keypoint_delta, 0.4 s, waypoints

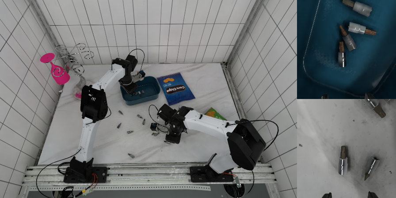R 112 851 340, -8 100 3, 27 0 96, 35. L -115 834 633, 6 99 13, 64 6 -76, 35. Camera 909, 0 82 57, 100 1 0

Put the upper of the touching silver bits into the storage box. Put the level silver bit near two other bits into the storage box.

R497504498497498487498503496 L465450388503500504496504484
